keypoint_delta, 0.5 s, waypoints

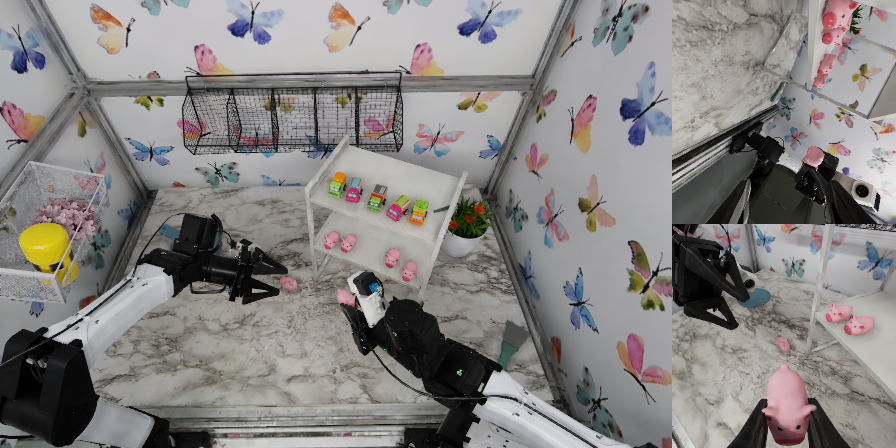R 28 649 332, -59 39 71, 78 2 63, 26. L -126 672 397, 92 39 2, 35 -86 38, 53. Camera 893, 0 77 63, 100 0 0

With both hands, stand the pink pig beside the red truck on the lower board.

R466510516603493574614492528 L501520527463590535440553487
